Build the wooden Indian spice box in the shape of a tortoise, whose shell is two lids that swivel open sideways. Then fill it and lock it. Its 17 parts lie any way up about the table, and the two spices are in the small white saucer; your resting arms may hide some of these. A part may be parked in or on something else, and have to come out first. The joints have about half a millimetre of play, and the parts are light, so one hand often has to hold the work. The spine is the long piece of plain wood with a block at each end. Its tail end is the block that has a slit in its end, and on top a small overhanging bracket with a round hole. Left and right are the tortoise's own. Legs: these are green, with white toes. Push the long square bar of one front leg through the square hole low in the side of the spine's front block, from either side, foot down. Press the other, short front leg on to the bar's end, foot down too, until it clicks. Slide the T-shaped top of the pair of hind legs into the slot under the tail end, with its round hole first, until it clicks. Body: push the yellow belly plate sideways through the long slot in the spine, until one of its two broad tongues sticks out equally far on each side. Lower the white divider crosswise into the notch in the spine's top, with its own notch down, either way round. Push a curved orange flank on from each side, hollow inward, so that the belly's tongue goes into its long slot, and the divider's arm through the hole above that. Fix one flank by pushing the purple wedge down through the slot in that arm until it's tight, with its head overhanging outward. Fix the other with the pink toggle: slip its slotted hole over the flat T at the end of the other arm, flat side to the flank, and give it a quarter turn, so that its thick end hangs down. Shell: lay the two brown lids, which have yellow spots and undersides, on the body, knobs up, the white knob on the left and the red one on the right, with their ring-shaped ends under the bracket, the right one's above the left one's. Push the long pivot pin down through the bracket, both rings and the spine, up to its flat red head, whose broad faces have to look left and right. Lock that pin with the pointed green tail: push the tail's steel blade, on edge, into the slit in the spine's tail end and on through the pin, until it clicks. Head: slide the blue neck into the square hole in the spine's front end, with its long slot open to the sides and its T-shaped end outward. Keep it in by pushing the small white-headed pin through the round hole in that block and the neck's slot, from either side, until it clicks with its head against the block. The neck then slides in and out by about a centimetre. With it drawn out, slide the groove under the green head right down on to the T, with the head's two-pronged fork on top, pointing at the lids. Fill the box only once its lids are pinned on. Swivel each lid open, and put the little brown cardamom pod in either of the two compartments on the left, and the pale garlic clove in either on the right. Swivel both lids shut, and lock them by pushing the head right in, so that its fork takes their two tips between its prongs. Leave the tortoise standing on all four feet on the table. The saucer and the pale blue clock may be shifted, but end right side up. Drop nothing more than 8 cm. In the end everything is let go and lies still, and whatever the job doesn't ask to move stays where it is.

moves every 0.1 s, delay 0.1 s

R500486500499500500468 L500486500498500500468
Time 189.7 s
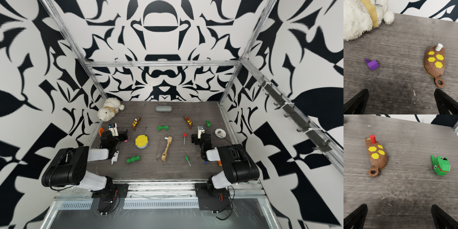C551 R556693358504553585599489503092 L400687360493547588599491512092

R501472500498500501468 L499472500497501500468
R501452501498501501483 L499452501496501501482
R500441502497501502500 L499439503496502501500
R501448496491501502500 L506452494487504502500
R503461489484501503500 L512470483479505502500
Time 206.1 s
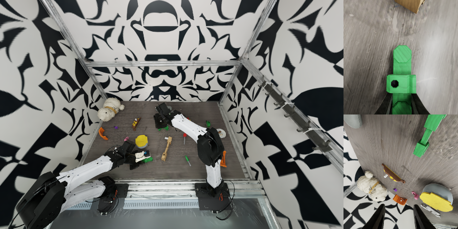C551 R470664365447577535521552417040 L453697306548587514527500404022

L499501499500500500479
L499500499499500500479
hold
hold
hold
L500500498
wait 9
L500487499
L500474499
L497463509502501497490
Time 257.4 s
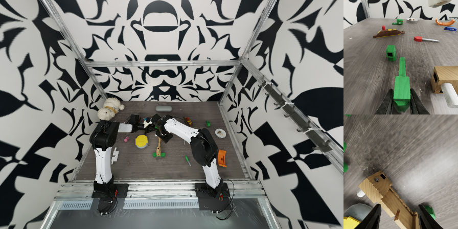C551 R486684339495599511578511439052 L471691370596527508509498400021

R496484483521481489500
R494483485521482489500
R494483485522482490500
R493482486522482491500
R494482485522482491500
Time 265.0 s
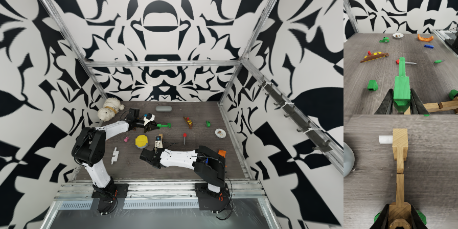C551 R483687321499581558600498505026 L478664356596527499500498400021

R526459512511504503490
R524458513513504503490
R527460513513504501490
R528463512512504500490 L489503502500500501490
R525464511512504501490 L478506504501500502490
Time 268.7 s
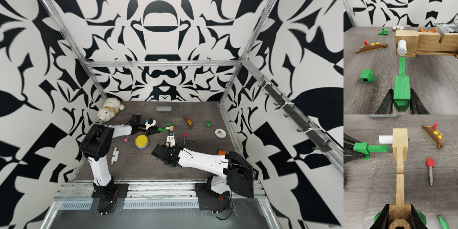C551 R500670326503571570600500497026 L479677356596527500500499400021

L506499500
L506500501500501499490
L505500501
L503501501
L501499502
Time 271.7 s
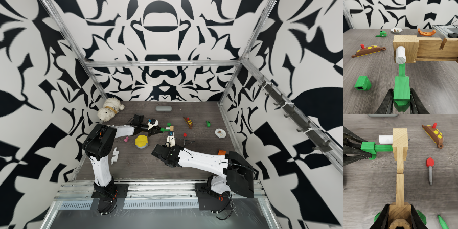C551 R500670325503571570600499497026 L483677356597526498498498400021

L502500501
hold
hold
hold
hold
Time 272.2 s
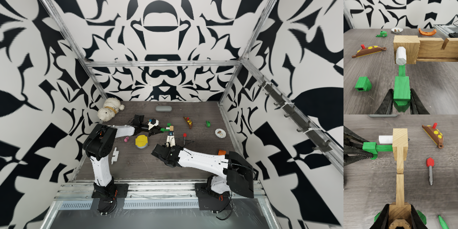C551 R500670325503571570600499497026 L484677356597526498499499400021

L504500500
L508500500
L512499500
L513499500
L513499500
L512500500
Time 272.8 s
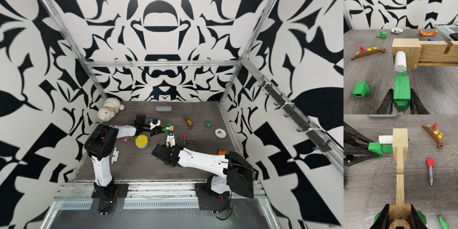C551 R500670326503571570600500497026 L487677356597526499499500400021

L512500500
L511500500
L509499500
L508499500
L508500500
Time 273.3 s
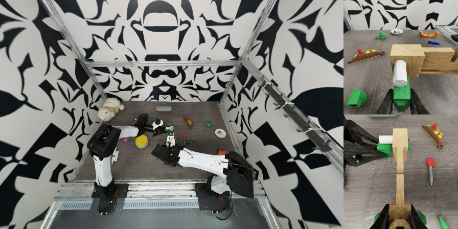C551 R500670326503571570600500497026 L492677356597526499499499400021

L508500500
L506500500
L503500500
hold
hold
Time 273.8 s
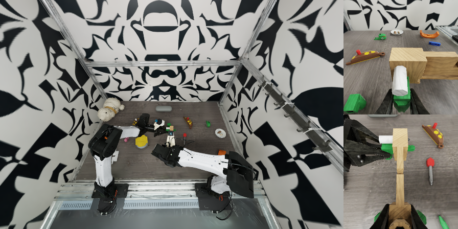C551 R500670326503571570600500497026 L494677356597526499499499400021

L499499500
L498500501
R500501500500500499521 L498500501
R500501501500500500521 L498500501
R500500501500500500519 L498500501
L498499500
R502501499 L498498500
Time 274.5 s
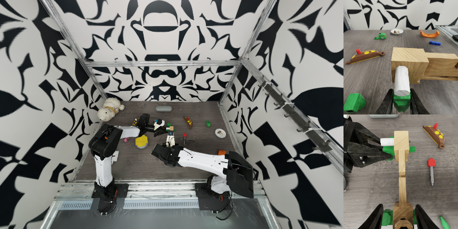C551 R499670326502571571600501497045 L494678356596526499499499400021

R502501499 L498498500
R501491488 L499498500
R500481477 L500498499
R500481479 L500498498
R506472490494498497500 L500498498
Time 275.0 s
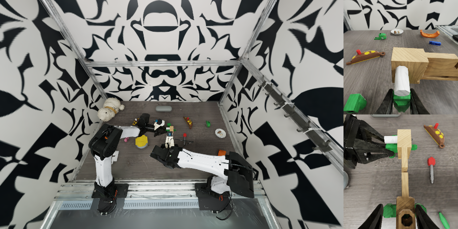C551 R498668322502571570600499498046 L494678356597526498498499400021

R512465502489496495500
R509469502489496496500
R514470502485492494500
R518474499481488491500
R515478498483488492500
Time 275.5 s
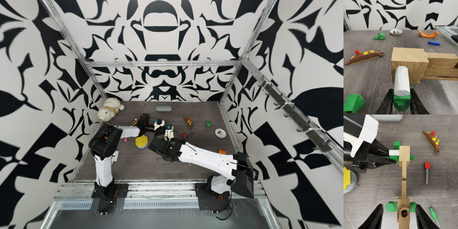C551 R499655325501577564600497501046 L494678355597526498498499400021

R517476498482486494500
R518479495479482493500
R514485493482484495500
R511488494481482497500
R509496492479479497500
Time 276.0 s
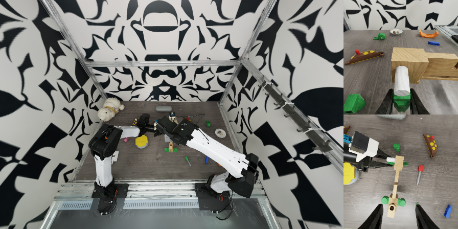C551 R505641330496586550599496515046 L494678355597526498498499400021

R504498497478476501500
R501500502479475504500
R494508503480472507500
R488513505482471510500
R484516509485471513500
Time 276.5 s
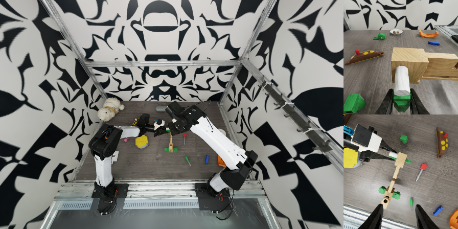C551 R507639335485594531594503534046 L494678355597526498498499400021

R482516514487471516500
R480516520491472520500
R480515525494473523500
R481517527498474524500
R482519529500475525500
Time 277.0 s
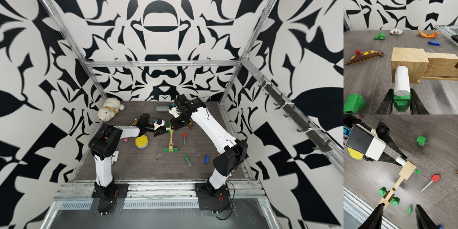C551 R507648345466593512580522555046 L494677355597526498498499400021

R483514518500480521500
R487516518501481521500
R490517520503481523500
R490513515502484520500
R495517518504485521500
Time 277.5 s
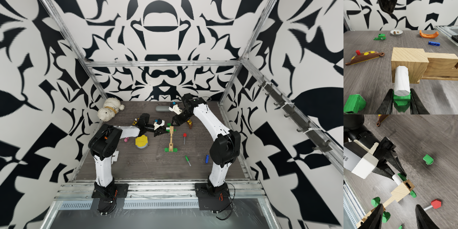C551 R506656358444583505561537570046 L494677355597526498498499400021

R496517519506484524500
R495512513505487520500
R499514516507487521500
R502514517509487523500
R506516520512486526500
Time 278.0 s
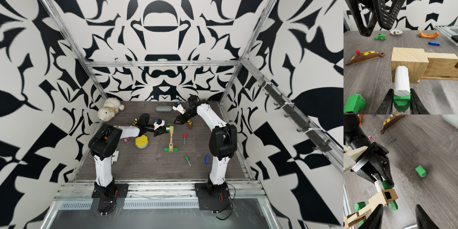C551 R509663366432573504547540578046 L494677355597526498498499400021

R510520521514486527500
R511519519516486526500
R509516516519486526500
R506515514521486524500
R505516512523486523500
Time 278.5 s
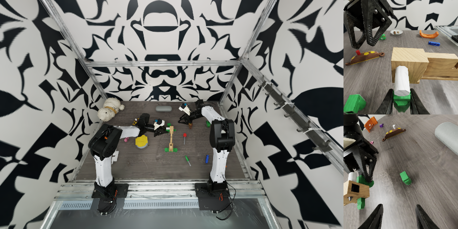C551 R517674377416553507528532591046 L494677355597526498498499400021

R494519509522484517500
R483521505522482512500
R473518502519482506500
R468511499516483503500
R468506496512485501500
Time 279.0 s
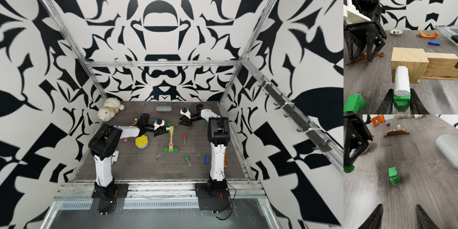C551 R514685382411546503509510599046 L494677355597526498498499400021

R476505494508489501500
R483508493503493500500
R487510493501495501500
R488510494499495501500
R487509494499495501500
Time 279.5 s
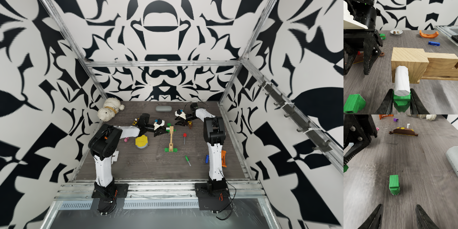C551 R508687382413550500500500600046 L494677355597526498498499400021

R487508494499496502500
R488506492498496502500
R488507492498496502500
R489507492498496502500
R491505493498497502500
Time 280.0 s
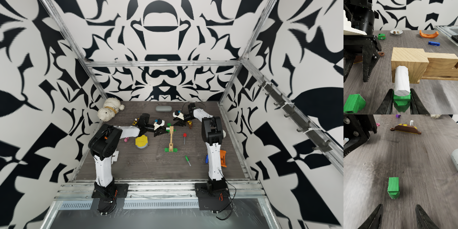C551 R505689382414552498497498600046 L494677355597526498498499400021

R493503494498498503500
R495501494497498504500
R495501494497498504500
R495501493496498504500
R495501493496498504500
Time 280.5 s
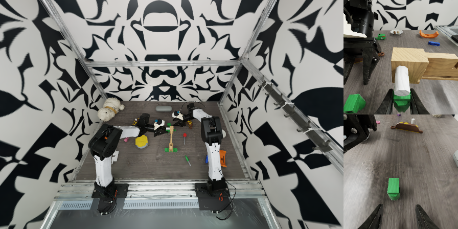C551 R504690382415552498496497600046 L494677355597526498498499400021

R495501493496498504500
R495498494497498504500
R496496496498499503500
R498496498
R499497499
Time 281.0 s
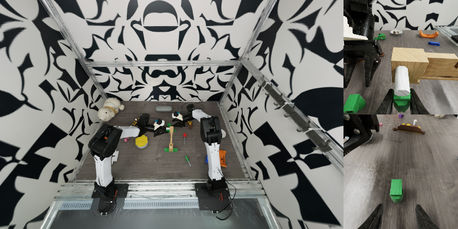C551 R503690381414550496494499600046 L494677355597526498498499400021

hold
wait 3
R497502498
R494504495500501499500
R490506495
R488506496
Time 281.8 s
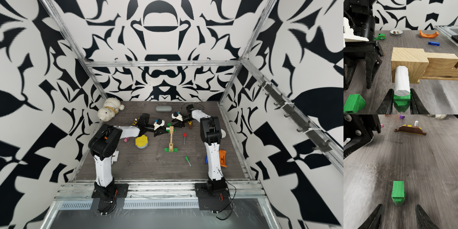C551 R501693378413549494494502600046 L494677355597526498498499400021

R492499502
R494499504502502499500
R495500504502502498500
R494502503502502498500
R493504501
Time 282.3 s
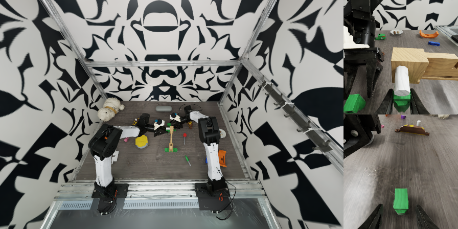C551 R498693378413549494494501600046 L494677355597526498498499400021

R493506501
R494506502501502498500
R497505503501502498500
R500505503501502497500
R502505503500502497500
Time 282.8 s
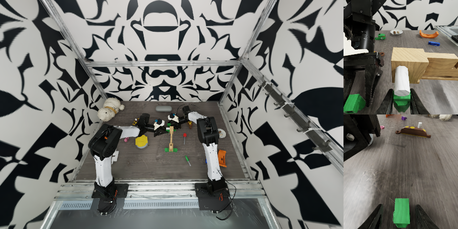C551 R494693378412548494493500600046 L494677355597526498498499400021

R502505502500502497500
R502505502500502497500
R502505502500502497500
R502505502500502497500
R502504501
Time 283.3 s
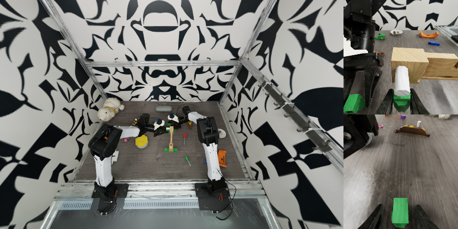C551 R495694379413549495494500600046 L494677355597526498498499400021

R501502500
R500500500501500500460
R500499500501500500460
R500498500501500501474
R499498500501500501479
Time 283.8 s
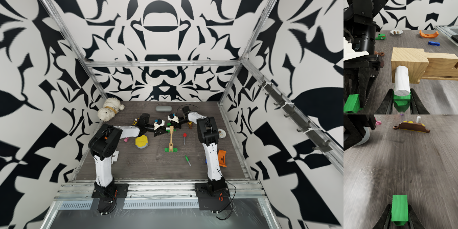C551 R495695379414551496495500600021 L494677355597526498498499400021

R500498500501500500479
R500498500500500500479
R500498500
R500498500
R500498500
hold
R500498500
hold
hold
R500498500
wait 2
R500498500
R500498501
R500498501
R500483501
R500469500
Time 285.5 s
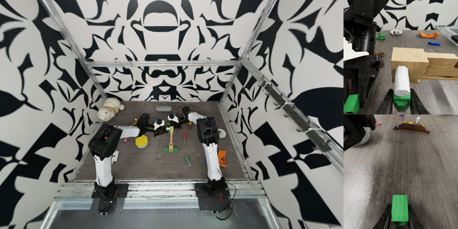C551 R495695378414551495495501600021 L494677355597526498498499400021

R517459494502501501490
R534452488503502502490
R542461480502503502490
R545475476500503502490
R539487472499502502490
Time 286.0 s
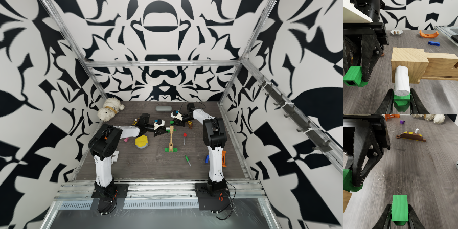C551 R506679374415552500500499600021 L494677355597526498498499400021

R528495467499501503490
R521497467500500504490
R516496471502500504490
R512496479503500505490
R511496485503500505490
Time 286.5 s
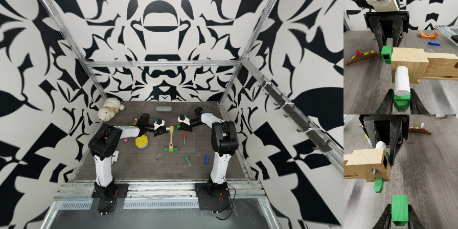C551 R515679362415553500502503600021 L494677355597526498498499400021

R504497489504500505490
R498497491504500505490
R495497492503500505490
R495497495503500505490
R495497496502500505490
